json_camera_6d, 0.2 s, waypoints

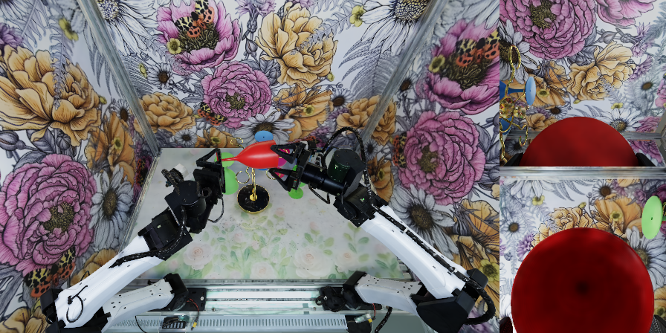R 69 -18 597, -87 -36 33, 1 65 76, 92. L -88 -14 597, 21 -74 63, 0 -65 -76, 74. Camera 878, 0 -65 -76
{"right": {"position": [0.069, -0.018, 0.597], "rotation": [0.489, -0.664, 0.566, 0.012, 0.654, 0.756], "gripper": 0.092}, "left": {"position": [-0.088, -0.014, 0.597], "rotation": [-0.978, -0.158, 0.134, 0.000, -0.648, -0.761], "gripper": 0.074}}

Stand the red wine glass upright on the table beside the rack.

{"right": {"position": [0.053, -0.028, 0.607], "rotation": [0.508, -0.654, 0.560, 0.009, 0.655, 0.756], "gripper": 0.093}, "left": {"position": [-0.088, -0.014, 0.597], "rotation": [-0.978, -0.158, 0.134, 0.000, -0.648, -0.761], "gripper": 0.034}}
